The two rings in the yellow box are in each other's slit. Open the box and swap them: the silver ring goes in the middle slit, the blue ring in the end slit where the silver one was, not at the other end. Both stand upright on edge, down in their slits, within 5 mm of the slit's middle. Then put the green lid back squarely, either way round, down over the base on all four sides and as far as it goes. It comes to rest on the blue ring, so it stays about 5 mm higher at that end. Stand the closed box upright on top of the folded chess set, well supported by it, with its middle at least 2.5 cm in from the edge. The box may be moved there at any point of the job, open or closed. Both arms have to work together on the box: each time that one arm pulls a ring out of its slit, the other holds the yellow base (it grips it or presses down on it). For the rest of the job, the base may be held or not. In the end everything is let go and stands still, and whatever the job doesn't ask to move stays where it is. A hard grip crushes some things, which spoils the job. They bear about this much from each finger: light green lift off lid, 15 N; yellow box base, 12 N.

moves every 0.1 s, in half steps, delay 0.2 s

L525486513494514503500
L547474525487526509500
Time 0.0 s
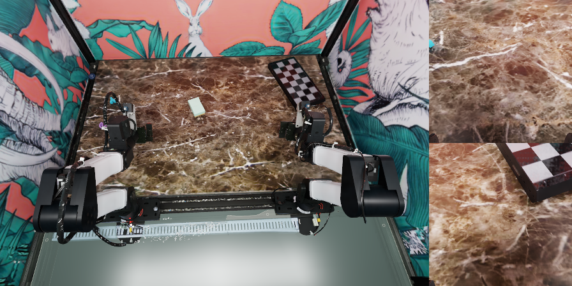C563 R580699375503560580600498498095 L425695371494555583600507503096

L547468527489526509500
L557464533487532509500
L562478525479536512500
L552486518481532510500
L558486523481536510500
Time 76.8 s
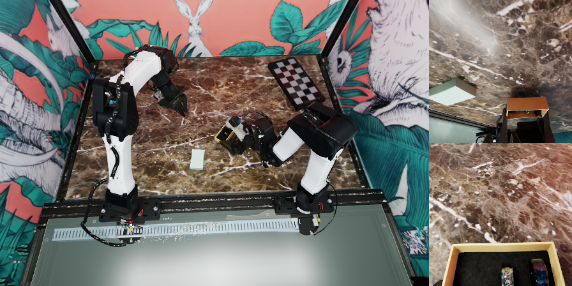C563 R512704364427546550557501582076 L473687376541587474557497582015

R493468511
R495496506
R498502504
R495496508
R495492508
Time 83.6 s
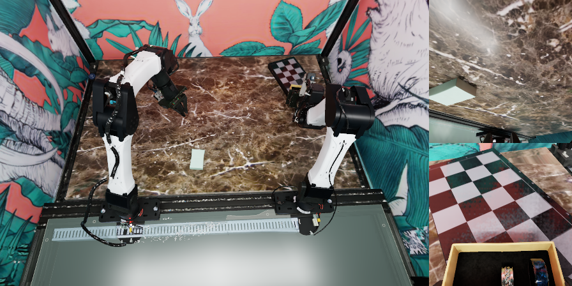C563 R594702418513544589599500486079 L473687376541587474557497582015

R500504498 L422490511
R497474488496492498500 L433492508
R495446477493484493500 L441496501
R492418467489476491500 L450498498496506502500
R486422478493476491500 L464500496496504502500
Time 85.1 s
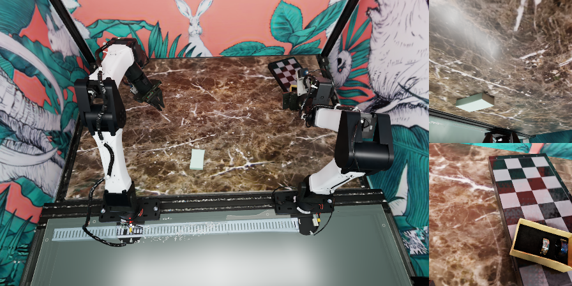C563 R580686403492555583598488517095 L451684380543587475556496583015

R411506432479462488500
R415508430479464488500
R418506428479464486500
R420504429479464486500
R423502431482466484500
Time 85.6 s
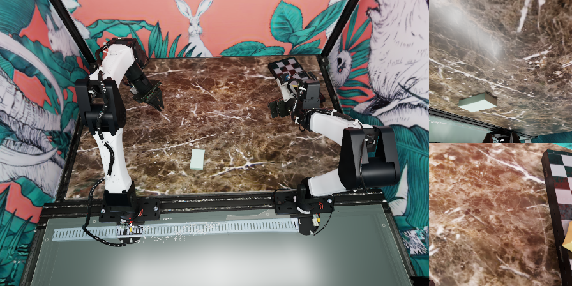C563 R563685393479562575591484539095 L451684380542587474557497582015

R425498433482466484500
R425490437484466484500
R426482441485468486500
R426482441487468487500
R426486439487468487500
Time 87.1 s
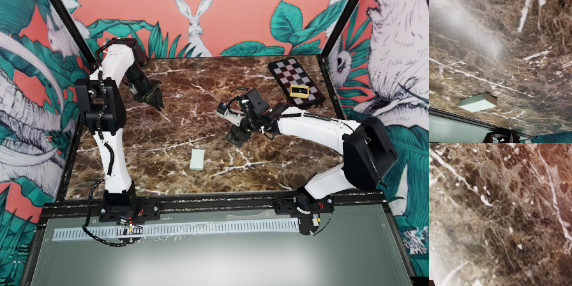C563 R514689360461586533544485589095 L450684380542587474557497582015

R437502435483470486500
R437502435484470484500
R439502435483470486500
R460498447485476488500
R469498452485480490500
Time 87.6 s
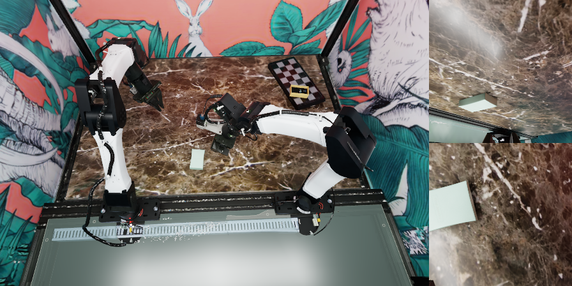C563 R501691351462590522528488595095 L450684380542587474557497582015

R475496455485480490500
R471496454487480490500
R475496455487480492500
R481494458489482493500
R486494462489484493500
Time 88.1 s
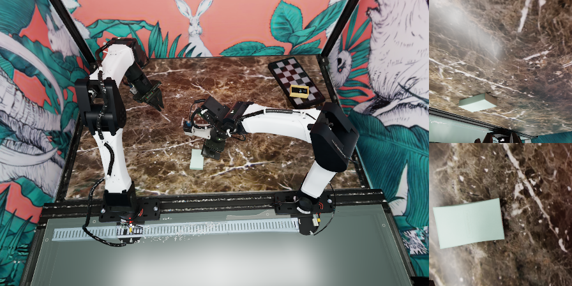C563 R493692346465593514518492598095 L450684380542587474557497582015

R486492466489484493500
R488492466489484495500
R488494466491484495500
R490494465491484495500
R492492467491486495500
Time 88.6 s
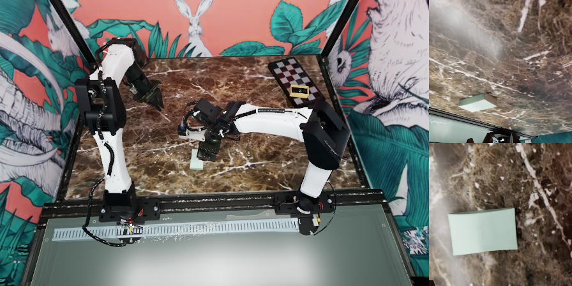C563 R490692344466594510514494599095 L450684380542587474557497582015

R495492471492488495500
R501490476492490495500
R503492476492490497500
R503492476492490497500
R501492476492492497500
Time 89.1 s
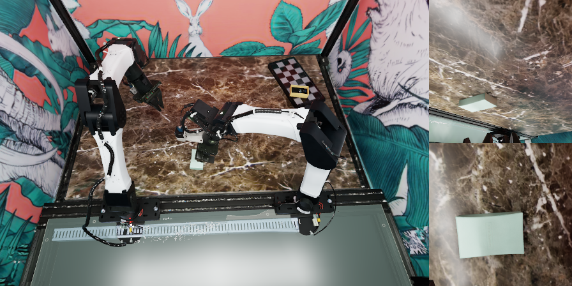C563 R489693342467594509511495599095 L450684380542587474557497582015

R500492480494492497500
R500494486496494498500
R503498492
R504500496
hold
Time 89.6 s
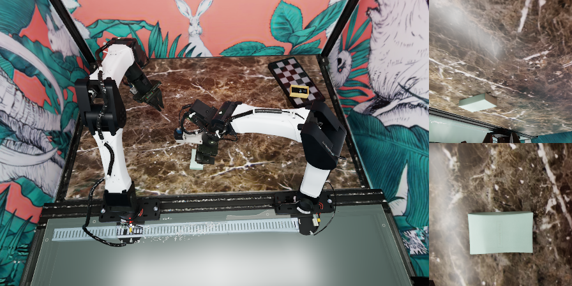C563 R488691340468594505508497600095 L450684380542587474557497582015

hold
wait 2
R488520503500504500500
R479538504
R473548505498506498500
R479536506500506500500
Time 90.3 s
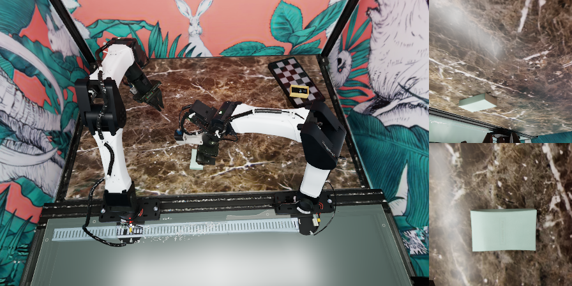C563 R489693339469595504507498600095 L450684380542587474557497582015

R485528508500506500500
R487520509502506500500
R489524507
R493526507500506498500
R493522507
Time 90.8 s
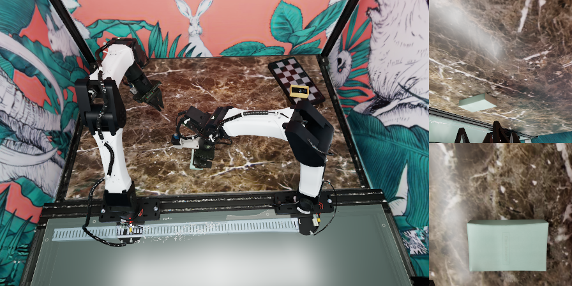C563 R486700339472596502507500600095 L450684380542587474557497582015

R495520508500506498500
R495522508
R497522506500504496500
R495516506
R495508506
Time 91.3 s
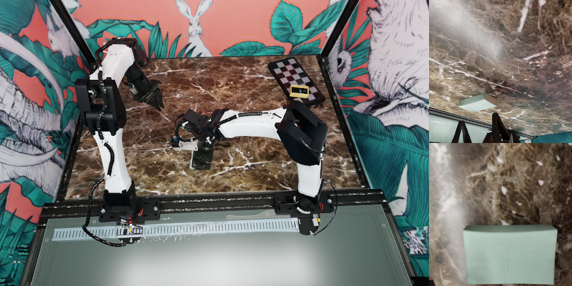C563 R486704339474596501507501600095 L450684380542587474557497582015

R495502508
R495500508
R497502508
R499504508
R499504506
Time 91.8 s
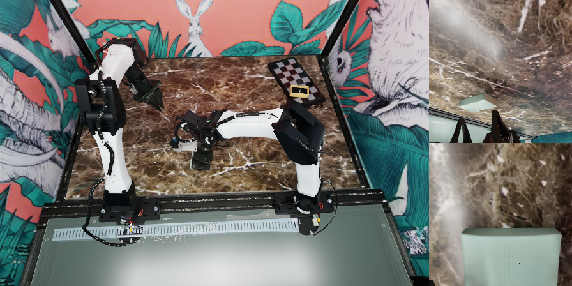C563 R485705339474597500507501600095 L450684380542587474557497582015

R499504506
R500502504
hold
hold
hold
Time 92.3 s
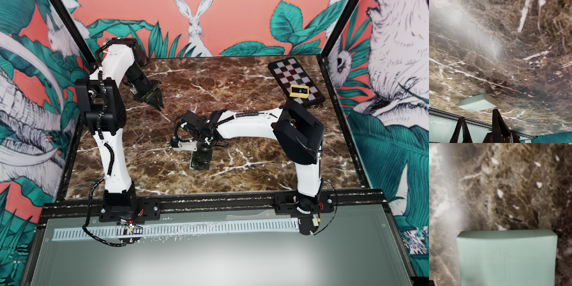C563 R485705339474597502508500600095 L450684380542587474557497582015

hold
R498510502
R494518503
R492522503
R494522503
R494512503
R496510502
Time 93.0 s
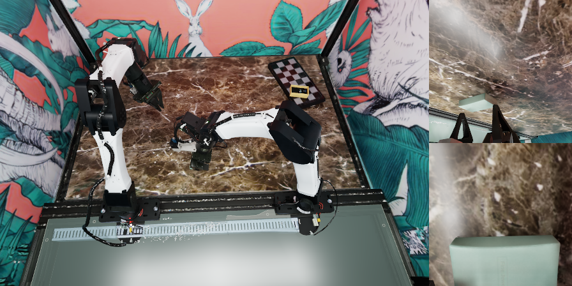C563 R484709340475597502509500600095 L450684380542587474557497582015

R498514500
R500518498498500498500
R504520496
R506516497
R504508496
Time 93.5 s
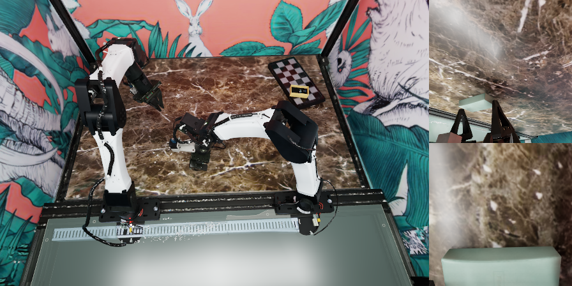C563 R483710340474597502509500600095 L450684380542587474557497582015

R504504498
R504504496
R504504496
R504504496
R504504496
R504504496
R504504496
R504504496
R504502496
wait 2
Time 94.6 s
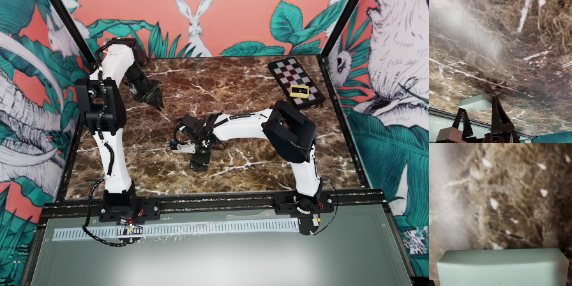C563 R484712340475597502509501600095 L450684380542587474557497582015

hold
hold
R500498500500500500482
R500498500500500500482
R500498500500500500489
hold
